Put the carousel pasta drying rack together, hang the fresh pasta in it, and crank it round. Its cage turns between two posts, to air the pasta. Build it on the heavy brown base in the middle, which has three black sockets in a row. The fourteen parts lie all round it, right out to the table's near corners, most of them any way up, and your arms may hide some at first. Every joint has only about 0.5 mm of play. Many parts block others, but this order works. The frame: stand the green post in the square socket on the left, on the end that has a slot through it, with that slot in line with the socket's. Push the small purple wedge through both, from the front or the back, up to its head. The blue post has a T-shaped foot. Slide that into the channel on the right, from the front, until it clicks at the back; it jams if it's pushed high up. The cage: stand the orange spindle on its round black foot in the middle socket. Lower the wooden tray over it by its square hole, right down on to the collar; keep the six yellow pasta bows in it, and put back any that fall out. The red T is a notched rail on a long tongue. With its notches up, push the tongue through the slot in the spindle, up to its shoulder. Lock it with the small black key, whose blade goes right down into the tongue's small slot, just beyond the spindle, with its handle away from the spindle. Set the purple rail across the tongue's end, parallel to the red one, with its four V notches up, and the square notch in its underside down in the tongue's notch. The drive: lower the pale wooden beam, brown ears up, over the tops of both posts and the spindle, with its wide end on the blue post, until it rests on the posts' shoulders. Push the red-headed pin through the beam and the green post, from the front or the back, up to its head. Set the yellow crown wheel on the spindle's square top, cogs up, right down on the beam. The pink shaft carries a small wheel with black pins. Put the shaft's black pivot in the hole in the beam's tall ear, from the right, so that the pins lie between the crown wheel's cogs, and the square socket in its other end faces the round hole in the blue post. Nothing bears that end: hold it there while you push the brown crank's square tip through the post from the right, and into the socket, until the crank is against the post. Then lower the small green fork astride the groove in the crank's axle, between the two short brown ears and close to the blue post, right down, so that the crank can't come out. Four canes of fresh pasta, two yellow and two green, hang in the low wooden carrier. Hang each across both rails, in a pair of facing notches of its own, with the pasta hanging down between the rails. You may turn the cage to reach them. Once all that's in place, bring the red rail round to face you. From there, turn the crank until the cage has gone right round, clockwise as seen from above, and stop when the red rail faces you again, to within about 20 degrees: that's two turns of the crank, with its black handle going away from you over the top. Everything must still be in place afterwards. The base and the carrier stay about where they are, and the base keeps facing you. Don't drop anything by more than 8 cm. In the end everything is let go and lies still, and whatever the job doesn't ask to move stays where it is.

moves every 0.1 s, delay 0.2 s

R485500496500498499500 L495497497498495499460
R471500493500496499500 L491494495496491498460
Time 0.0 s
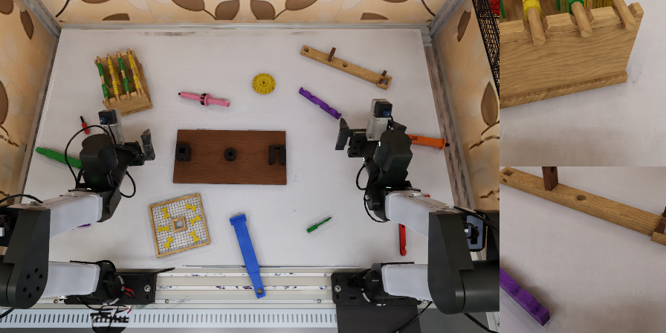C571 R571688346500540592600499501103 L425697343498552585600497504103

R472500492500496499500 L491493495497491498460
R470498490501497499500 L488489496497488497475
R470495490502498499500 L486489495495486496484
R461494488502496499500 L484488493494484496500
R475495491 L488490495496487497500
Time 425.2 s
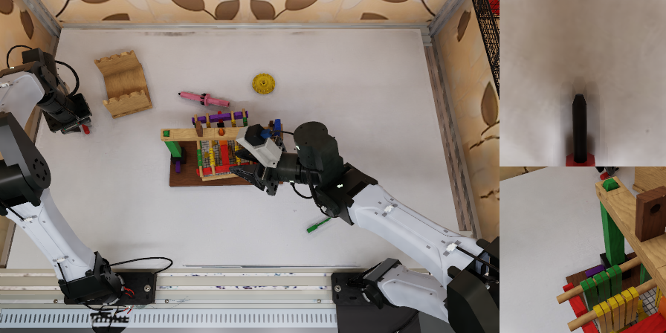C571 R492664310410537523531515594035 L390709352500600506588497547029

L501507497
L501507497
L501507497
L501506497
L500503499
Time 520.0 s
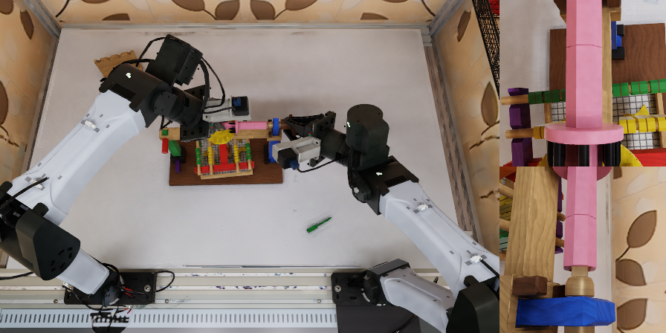C571 R520663331428541556498418557022 L488663330550585513501515401016

R490497494500494503490
R490497494500494503490
R491497494500494503490
R491497494500494503490
R491497494500495503490
R492497494500495502490
R492497494500495502490
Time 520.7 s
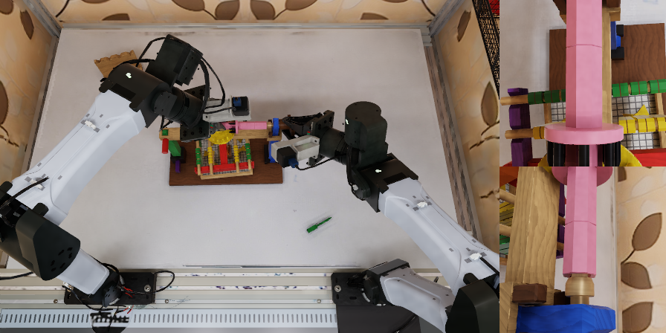C571 R519663331427541555498418558022 L488663330550586513501515401016

R492497494501495502490
R492497494501495502490
R492497494500495502490
R492497494501495502490
R493497494501495502490
R493497495500495502490
R493497495500495502490
R493497494501495502490
R493497494501495502490 L500501500500500500514
R493497495501495502490 L500501500500500500512
R493497495501495502490 L500501500500500500510
R493497495501496502490 L504490501502501496500
R493497495501496502490 L504488501502501496500
R493497495501496502490 L504488501502501496500
R493497495501496502490 L504489501502501496500
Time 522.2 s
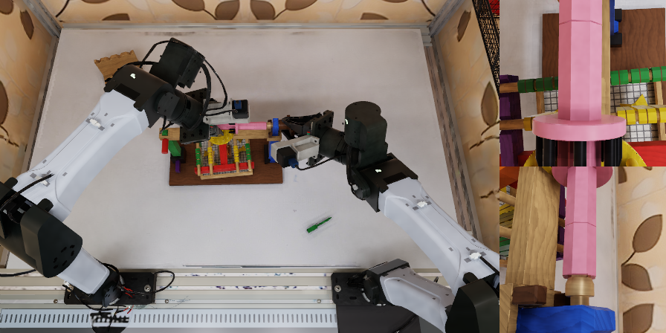C571 R519663331427541555498418558022 L487667330547588512501513401027

R493497495501496502490 L504489501502501496500
R493497495501496502490 L504489501502501496500
R493497495501496502490 L504489501502501496500
R493497495501496502490 L504490501502501497500
R493497495501496502490 L504490501502501497500
R493497495501496502490 L503491501502500497500
R493497495501496502490 L501494500
R493497495501496502490 L501495500
R493497495501496502490 L500496500
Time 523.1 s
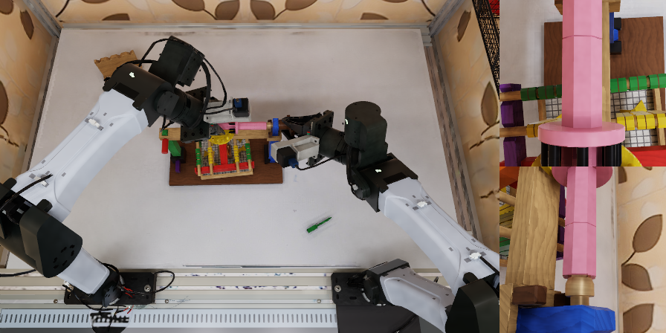C571 R519663331427541555498418558022 L488665330549587512501513401027

R493497495501496502490 L500498501
R493497495501496502490
R493497495501496502490
R493497495501496502490 L500502500
R493497495501496502490 L500502500
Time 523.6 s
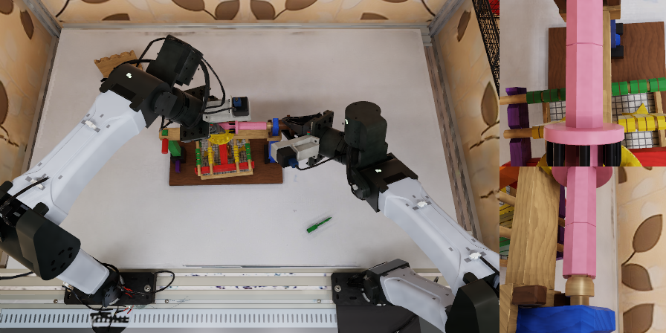C571 R519663331427541555498418558022 L488664330550586513501515401027

R493497495501496502490 L499502499
R493497495501496502490 L499502499
R493497495501496502490 L499502499
R493497495501496502490 L499502499
R493497495501496502490 L499502499
R493497495501496502490
R493497495501496502490
R493497495501496502490
R493497495501496502490
R497499498500498501514 L495492499
R501501500500500500512 L491484498
R500501500500500500510 L487473496
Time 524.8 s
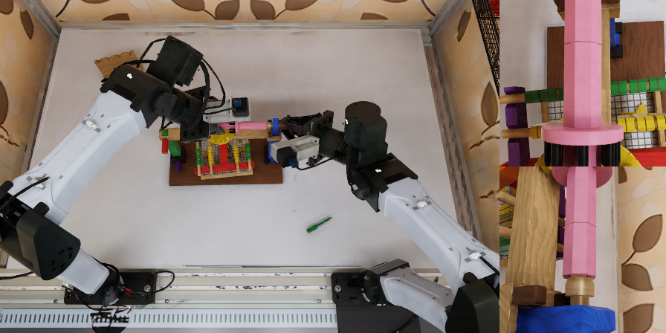C571 R519663331427541555498419558022 L488664330550586513501514401027

R511503507500506498500 L483464496500500499500
R525506511500508497500 L489465496495499496500
R538507515500510496500 L495472493490498495500
R551509517500511495500 L506484493483496493500
R560511516500511494500 L513495495477495492500
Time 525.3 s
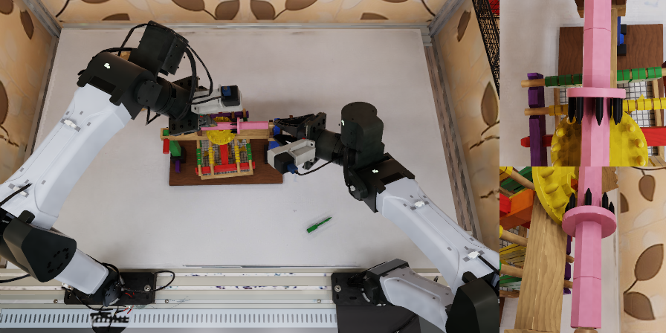C571 R516661328420537548497419558033 L484652330553584515504515401027

R559514508499509492500 L518505498472493492500
R555516500498507490500 L518507498470492491500
R546521487494506484500 L519503497471492490500
R539525478491506479500 L519498497472491490500
R532529470488506474500 L517497498475492491500
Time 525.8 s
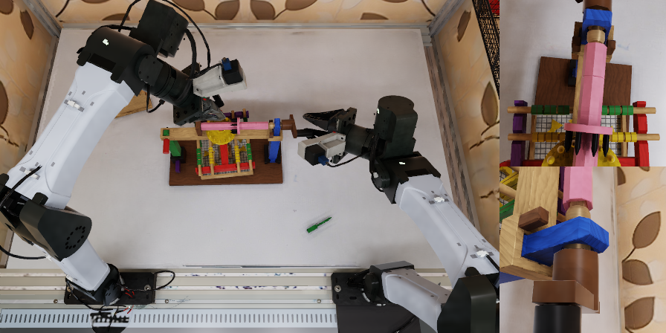C571 R533664331424540551497420560033 L490649330562579499512489401027

R530535466486507471500 L515499498477494492500
R529540464484508468500 L509503498483496495500
R530542462483509467500 L505505499488498497500
R530541462483510465500 L502506499492499499500
R531539463483510465500 L501507500494499500500
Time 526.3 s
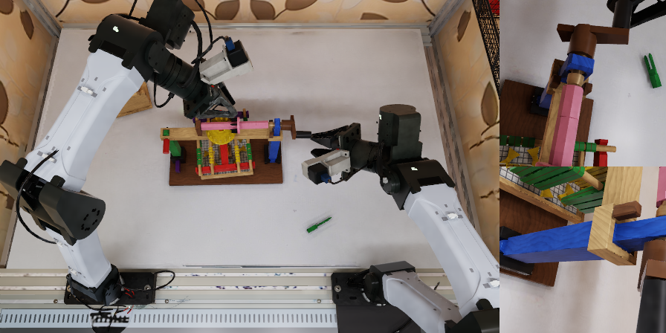C571 R534670319433562541477430568033 L495646330570571490517469406027

R531537463484510464500 L501507501494500500500
R533535463484511464500 L500508501495500501500
R533533463485512464500 L500507502496500501500
R535531463486512464500 L500505501
R537530465486512463500
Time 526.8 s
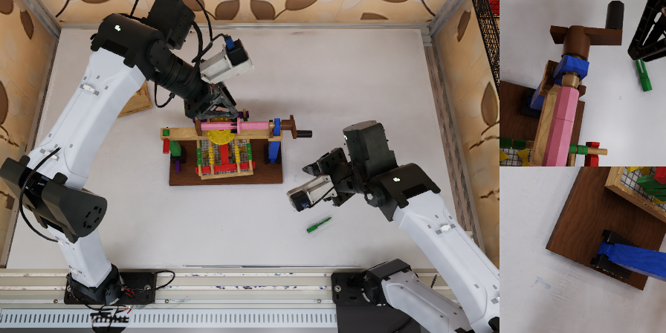C571 R533680303455585526457453577033 L495647330570570487518465408027

R539528468487512464500
R539522477491512469500
R540517481494511472500
R538513485496509475500
R536512487496508476500
